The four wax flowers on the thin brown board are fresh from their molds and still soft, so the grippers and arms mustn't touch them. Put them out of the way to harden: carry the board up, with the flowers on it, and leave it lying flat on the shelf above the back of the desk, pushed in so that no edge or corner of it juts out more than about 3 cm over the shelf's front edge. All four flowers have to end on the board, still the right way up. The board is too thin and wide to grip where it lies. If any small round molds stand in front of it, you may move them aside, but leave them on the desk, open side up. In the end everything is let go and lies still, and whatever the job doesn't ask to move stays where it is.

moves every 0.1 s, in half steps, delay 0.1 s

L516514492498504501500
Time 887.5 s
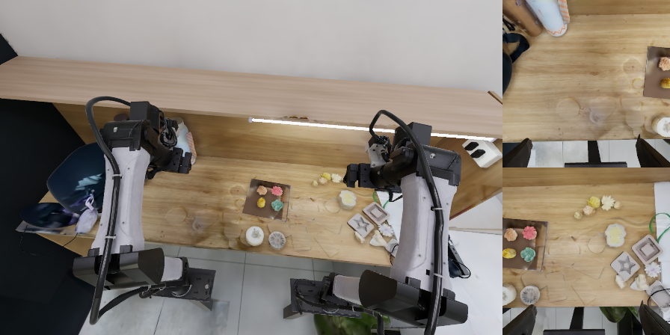C551 R586624340504588547599501489092 L442626354505589545599500490092

L531528486497508502500
L561550472494518506500
L577556465498522508500
L591568454496526509500
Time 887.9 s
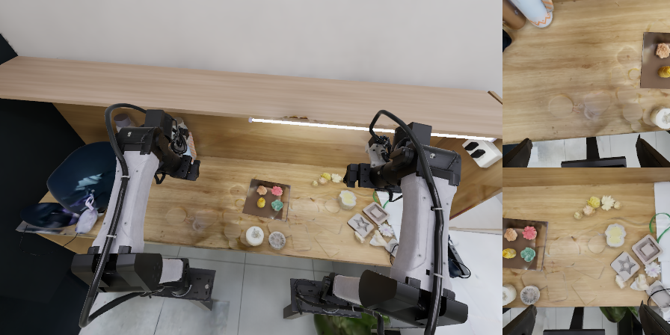C551 R586624340504588547599501489092 L450634351508592539598500481092

L596578451495526510500
L599586451493528511500
L597586452491530512500
L596586453489532513500
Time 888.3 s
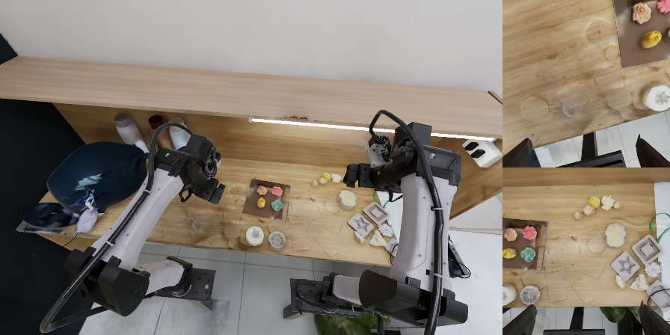C551 R586624340504588547599501489092 L466647344510594532592503462092

L598588454489534513500
L601596457486538516500
L601600455483542518500
L600598456481548519500
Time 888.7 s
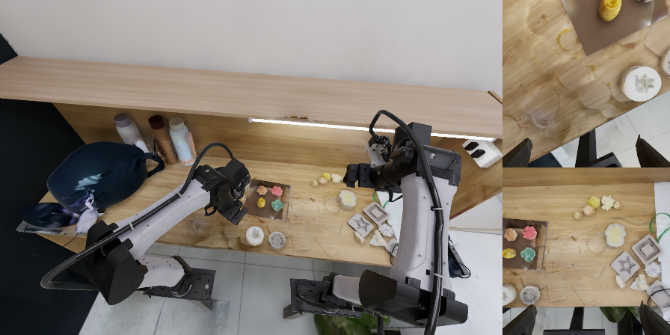C551 R586624340504588547599501489092 L487665334509598520578505438092

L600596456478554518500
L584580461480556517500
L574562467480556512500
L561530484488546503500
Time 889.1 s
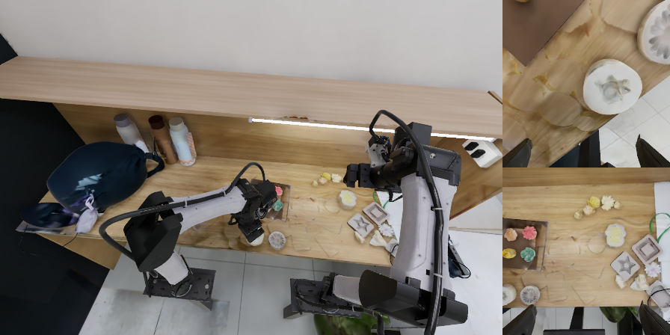C551 R586624340504588547599501489092 L500683326498600505557505418092

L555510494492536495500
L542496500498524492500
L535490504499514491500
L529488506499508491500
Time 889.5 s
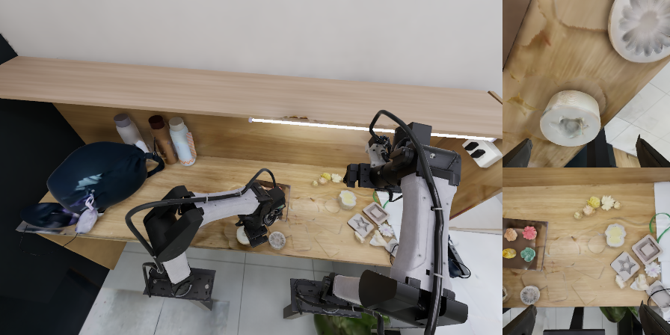C551 R586624340504588547599501489092 L504687324494600499543502410092

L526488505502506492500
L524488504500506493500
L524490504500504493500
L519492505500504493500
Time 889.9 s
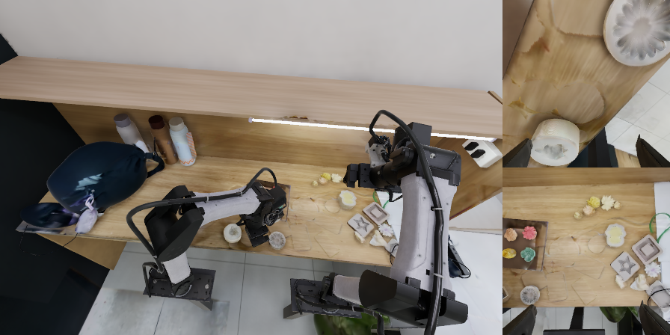C551 R586624340504588547599501489092 L506686324496600499542501409092

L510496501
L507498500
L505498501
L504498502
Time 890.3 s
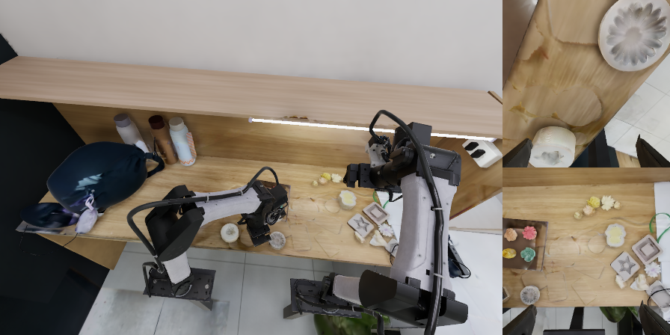C551 R586624340504588547599501489092 L507686324498600499540500409092

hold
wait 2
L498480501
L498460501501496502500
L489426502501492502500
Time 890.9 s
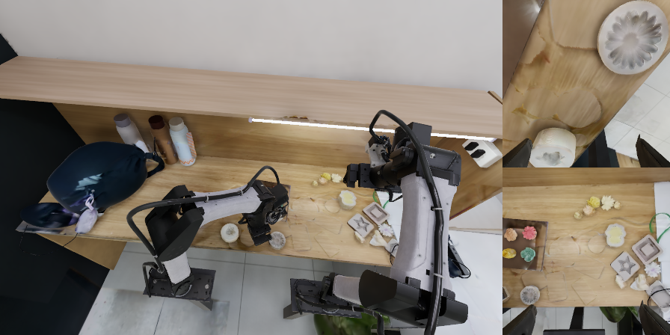C551 R586624340504588547599501489092 L508684325499600500540500408092

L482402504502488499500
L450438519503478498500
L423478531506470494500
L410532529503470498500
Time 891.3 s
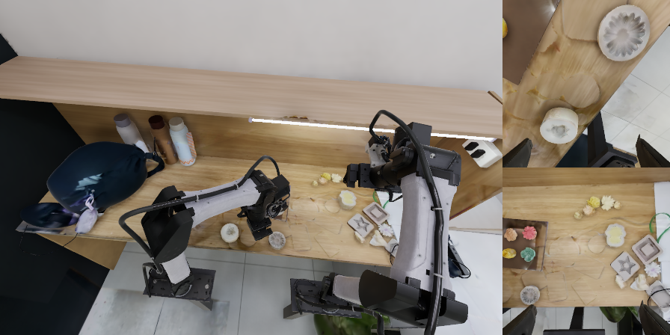C551 R586624340505588547599501489092 L507674325497600499542500409092

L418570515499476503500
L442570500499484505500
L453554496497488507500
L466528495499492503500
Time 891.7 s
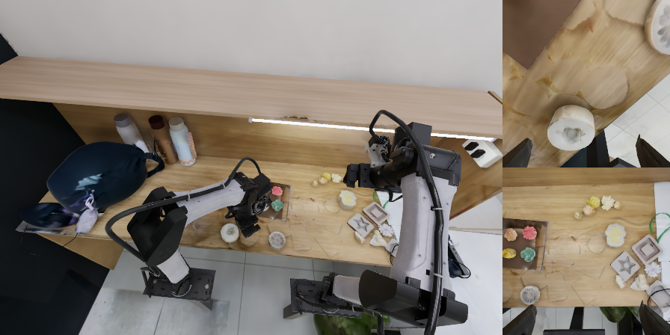C551 R586624340504588547599501489092 L496683330499600500554500416092

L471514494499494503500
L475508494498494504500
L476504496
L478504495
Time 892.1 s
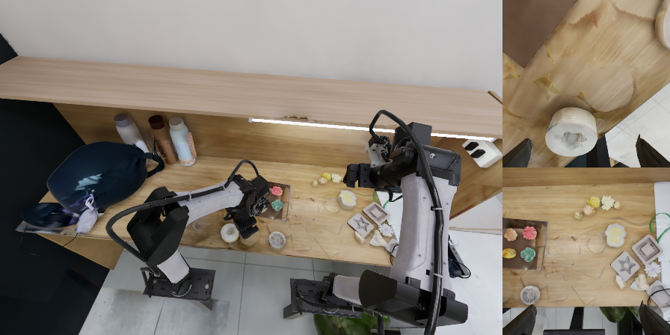C551 R586624340505588547599501489092 L495685330499600500555500417092

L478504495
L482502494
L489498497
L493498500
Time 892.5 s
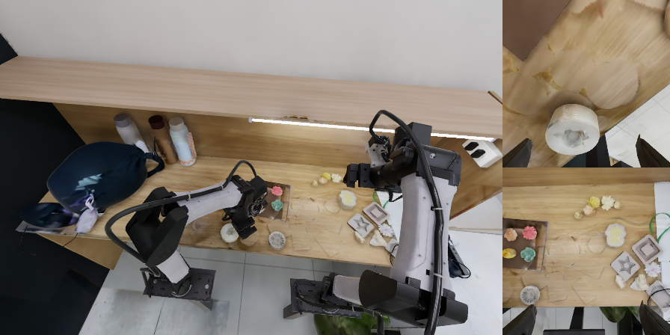C551 R586624340505588547599501489092 L493686329498600499557500418092

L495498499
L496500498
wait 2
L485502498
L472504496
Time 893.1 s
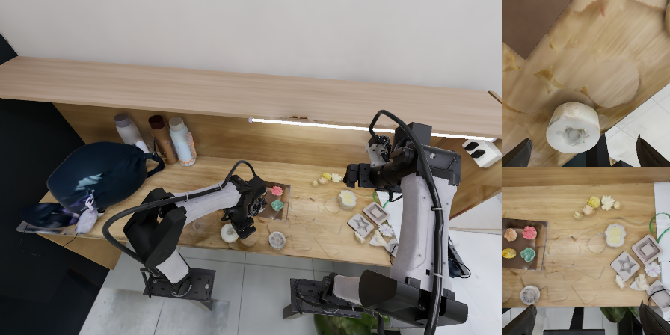C551 R586624340505588547599501489092 L492685329498600499557500418092

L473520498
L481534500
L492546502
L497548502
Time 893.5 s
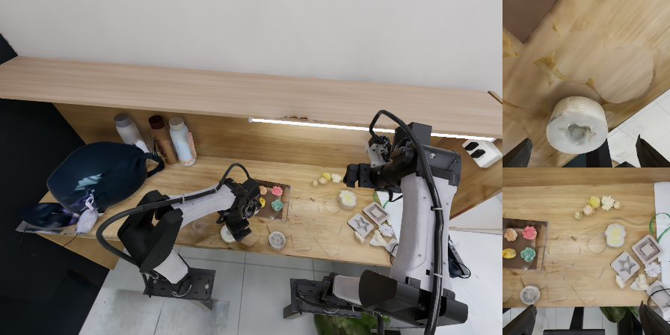C551 R586624340505588547599501489092 L488689328498600499559500419092

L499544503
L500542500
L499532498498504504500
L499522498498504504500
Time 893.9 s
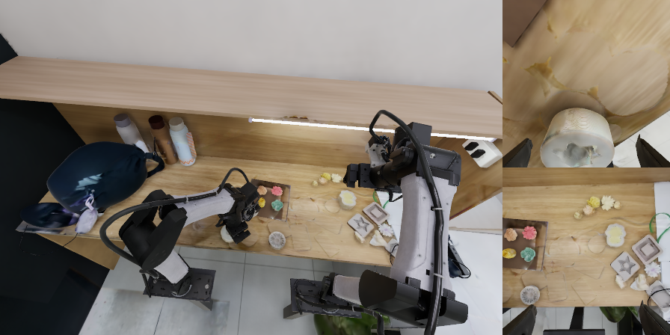C551 R586624340505588547599501489092 L488694329500600500559500419092

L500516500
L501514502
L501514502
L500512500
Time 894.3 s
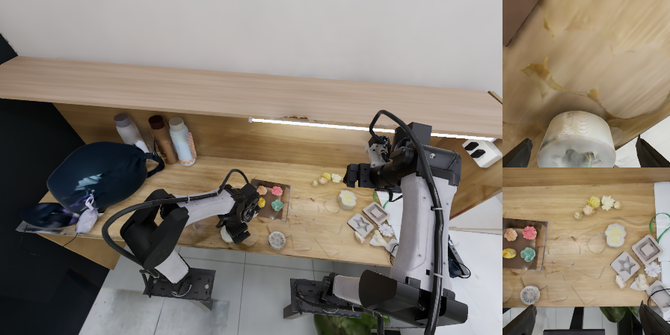C551 R586624340505588547599501489092 L488695328500600500558500419092

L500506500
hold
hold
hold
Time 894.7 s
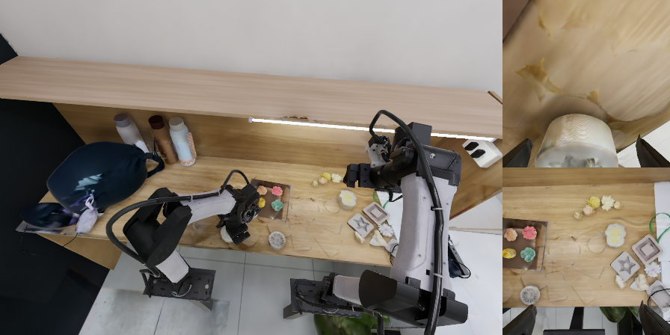C551 R586624340505588547599501489092 L488696328498600499557500418092

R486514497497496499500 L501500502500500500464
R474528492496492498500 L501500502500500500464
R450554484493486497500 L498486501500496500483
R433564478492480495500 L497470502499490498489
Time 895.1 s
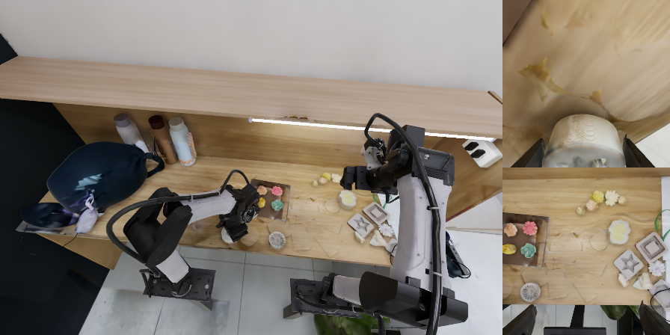C551 R583628339503590544600501493092 L487696329498600500557501418069

R417578468489476493500 L488458512499470498489
R413590469488474491500 L482448525502450496489
R412598467485472490500 L480448545509434492490
R414598466485472490500 L475450548511426491490
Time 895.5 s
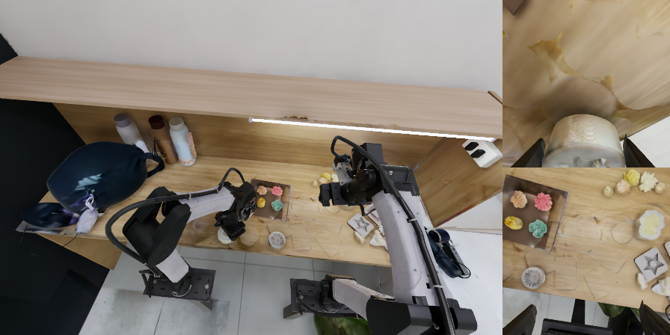C551 R570641335498592538600499508092 L484695328494600495564500423069

R414598466484470489500 L471462545509422492490
R414598466484468489500 L472470543510422494490
R414600466481464488500 L480478536510428494490
R413602469478460487500 L485482530510434494490
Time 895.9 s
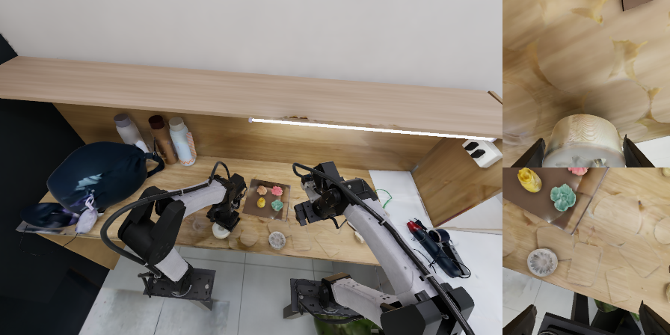C551 R554658329496596527595496530092 L477693333495600495587502451069

R416604469473454486500 L491488524509442495490
R417602468471450487500 L495492522509448495490
R431584472474452488500 L496504516506460494490
R442568474476452491500 L496516512504468495490
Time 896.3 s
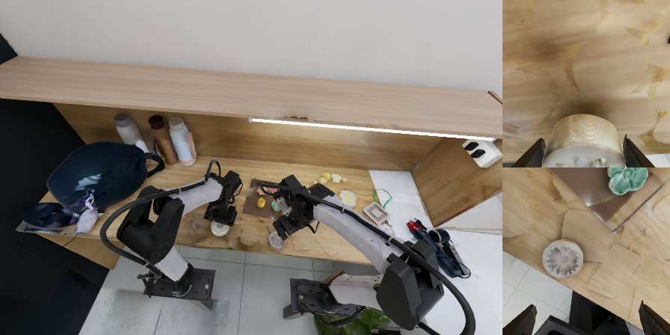C551 R538677324499599510583495556092 L475693337497600497598503479069

R458544481482460494500 L495524503501478497490
R468528486487468498500 L493528497497486499490
R475512494492478502500 L495518496497490499490
R481502500496486505500 L496508498499492498490
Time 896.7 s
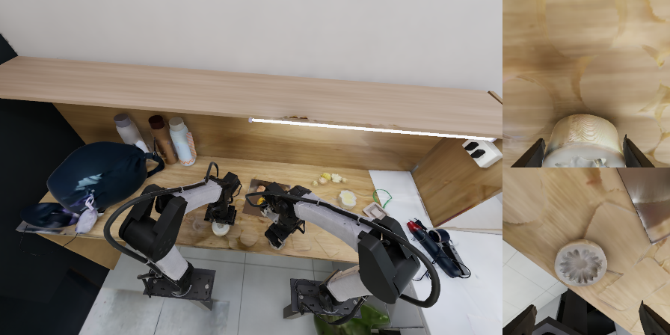C551 R533685321504600499572498569092 L475696338498600499599502487069

R480498503500490507500 L496506498499492498490
R482494504501492506500 L495506496497492499490
R482494504501492506500 L496502498497492499524
R483494503501494506500 L496496498499492498524
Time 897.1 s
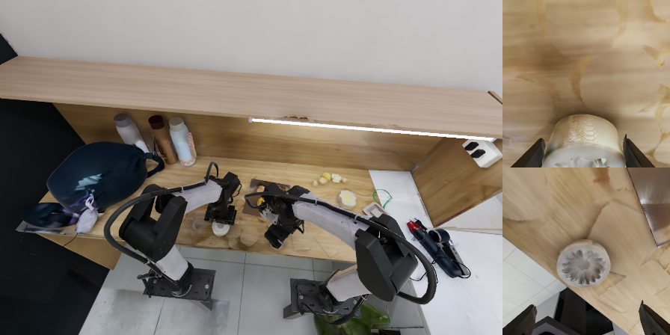C551 R533686320504600498570499571092 L475696338498600499599502487073

R484494505501494506500 L496496498499492498515
R489496505 L496496498499492498500
R492498502 L496496498499494498500
L496496498499494498500
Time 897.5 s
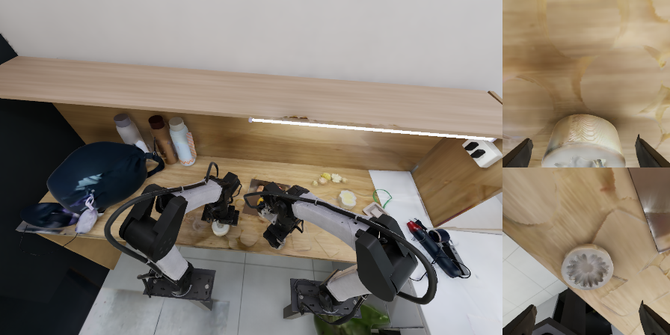C551 R531685321501600499568500573092 L475696338498600499599502488091

L496496498499494498500
L496496498499494498500
L498496497499494498500
L499496498
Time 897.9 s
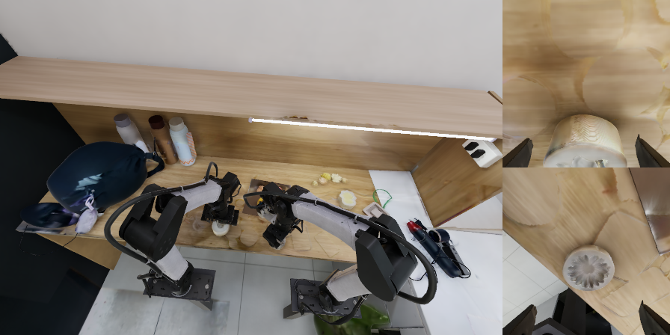C551 R531685321501600499568500573092 L474696338498600499599502489091

L499496498
L500496500
L502496499
L502496499
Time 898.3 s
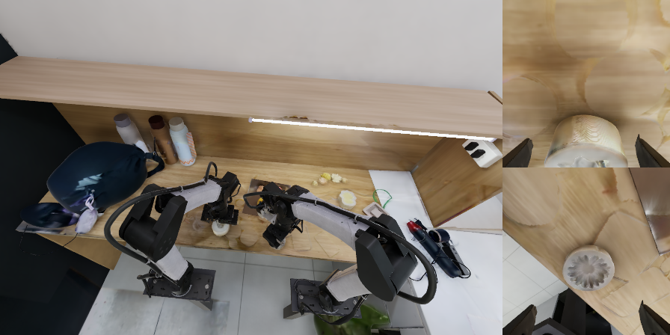C551 R531685321501600499568500573092 L474696338498600499600502491091

hold
hold
R494508506
R490518511
R491532508
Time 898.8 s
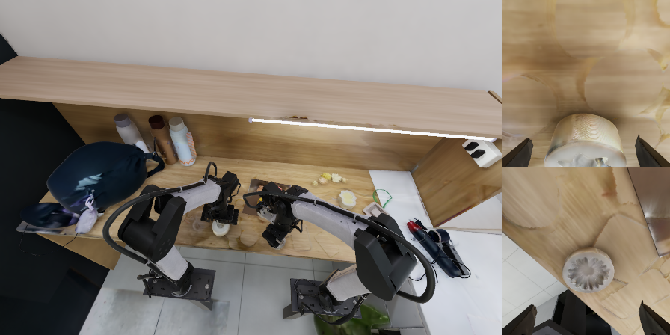C551 R530686321501600499568500573092 L474696338499600499600501491091

R498542501
R505550492
R515560482494502494500
R517556478493502493500
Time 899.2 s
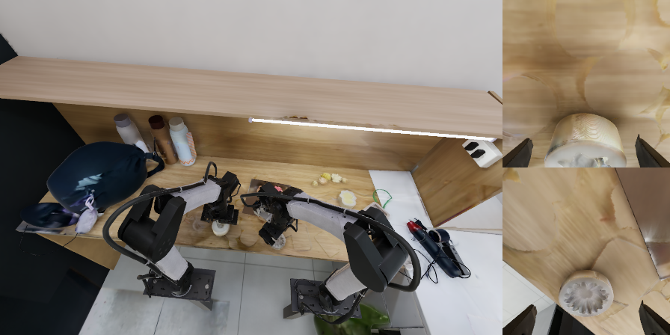C551 R527690325498600502568499574092 L474696338499600499600501491091

R519548477493502493500
R518532480493502493500
R518522480493502493500
R517516482494504494500
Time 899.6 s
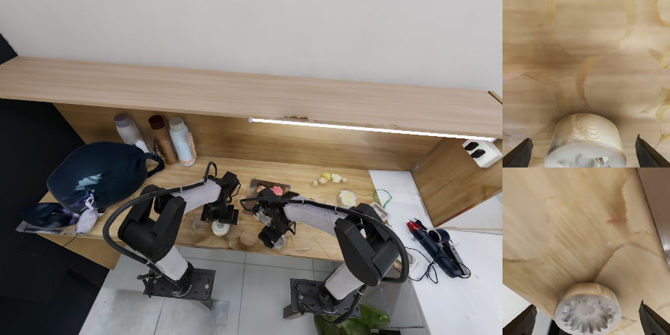C551 R527697324499600501567500574092 L474696338498600499600501491091

R517514482494504494500
R517514482495504496500
R516514483495502496500
R513510487
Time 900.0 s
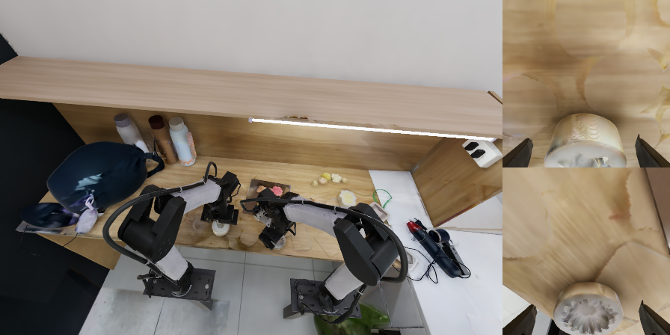C551 R528698323500600500567500574092 L474696338498600499600501491091

R509504495
R505502497
hold
hold
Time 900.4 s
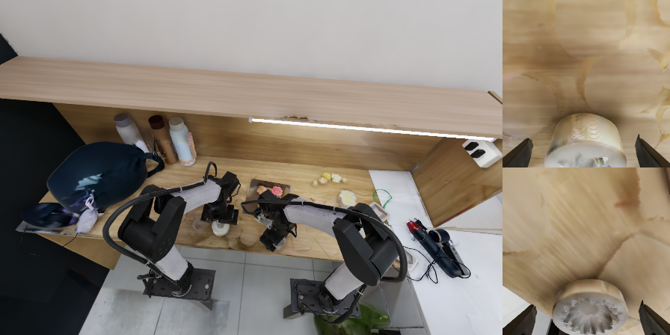C551 R529699322501600499567500574092 L474696338498600499600501491091

hold
R501498502502502499464
R501498502502502499464
R501498502500500500483
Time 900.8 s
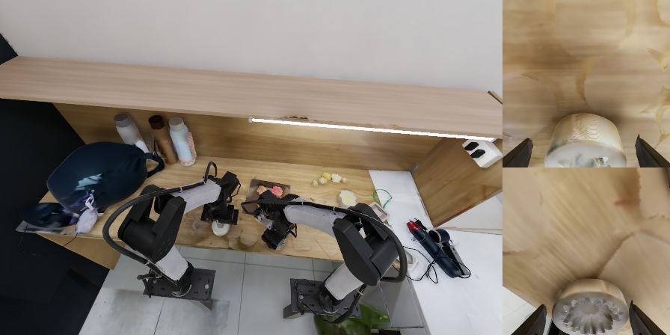C551 R529699322501600499568500573070 L474696338498600499600501491091

R501498502500500500490
R501498502500500500490
R498498501500500500490
R505484501500504500490
R512472500500508500490
R529460501503524501490
R540454508507540503490
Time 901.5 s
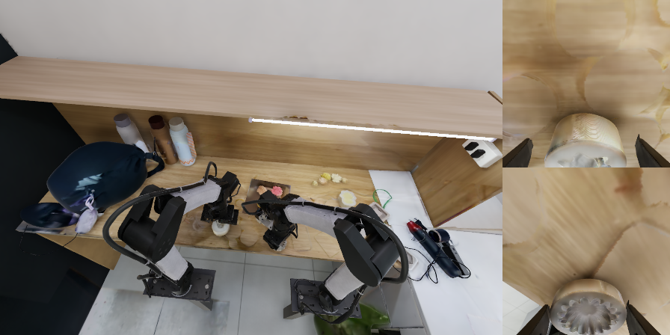C551 R531698321503600497569500572067 L474696338498600499600501491091

R562458509507556503490
R580470500504562502490
R590484494500566500490
R588492491500566500490
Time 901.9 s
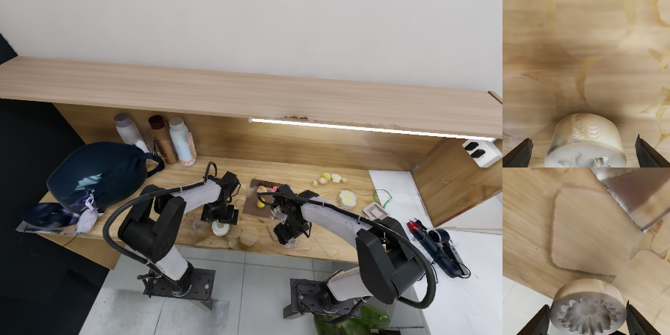C551 R542691322501600499587500550067 L474696338498600499600501491091

R576500491500564500490
R568506489500560500490
R551508492499552498490
R540510492499548498490
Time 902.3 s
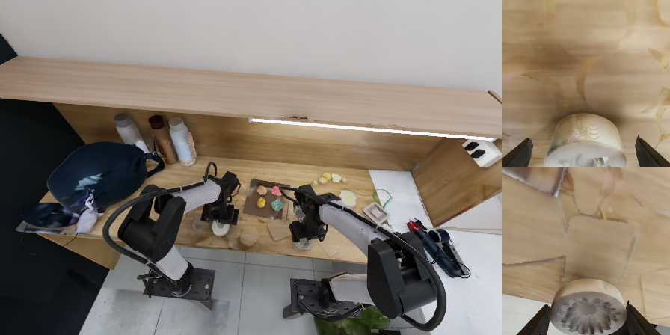C551 R553692321501600499598499521067 L474696338498600499600501491091

R527510495500540500490
R520510497501538502490
R515518502503526501490
R515526502503518501490
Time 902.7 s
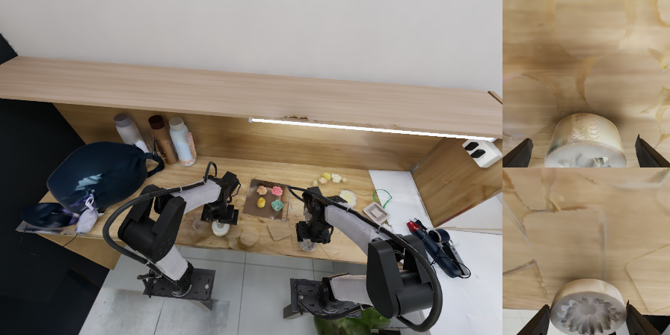C551 R559694320501600498600499497067 L474696338498600499600501491091

R511528498500510500490
R507528496497506499490
R502520496
R502512496
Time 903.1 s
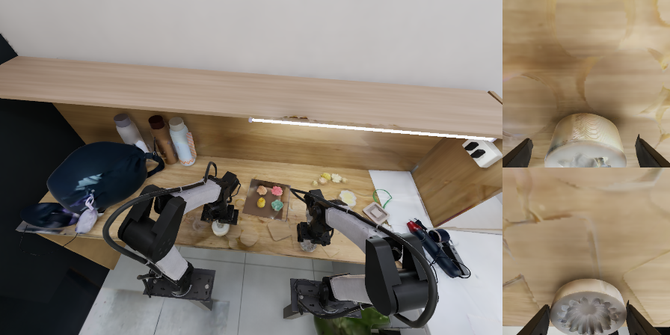C551 R560698320501600499600499492067 L474696338498600499600501491091

R503508498
R502506499
R502500499498502501526
R502494499500502500526
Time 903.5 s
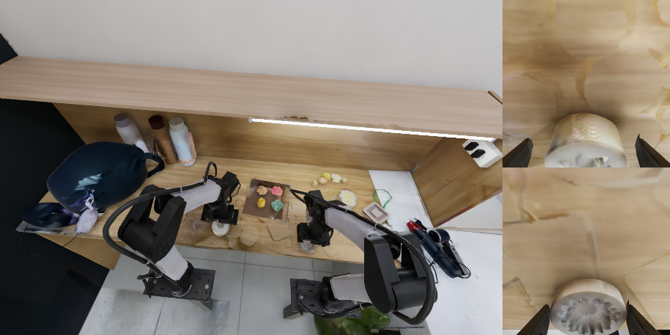C551 R560699320501600499600499492071 L474696338498600499600501491091

R502494499500502500516
R500494500
R501494502
R501494502
